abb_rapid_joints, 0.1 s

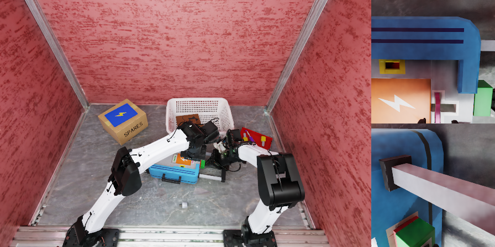R joints 7 97 52 -30 -41 23, 304 -155 62, 11 67 -73, -12 -72 -68, 0. L joints -55 136 132 -76 -11 -46, 311 -87 119, 26 -3 -97, -15 -99 -1, 17. Camera -135 -45 882, 64 -1 -77, 1 -100 1
T_ROB_R: MoveAbsJ [7.5,97.4,52.1,-30.0,-41.4,22.5], vmax, fine, tool0;
T_ROB_R: g_MoveTo 0.0;
T_ROB_L: MoveAbsJ [-54.7,136.0,132.2,-76.0,-11.2,-45.5], vmax, fine, tool0;
T_ROB_L: g_MoveTo 17.3;

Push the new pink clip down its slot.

T_ROB_L: MoveAbsJ [-54.6,136.3,131.8,-75.9,-11.2,-45.5], vmax, fine, tool0;
T_ROB_L: g_MoveTo 17.4;
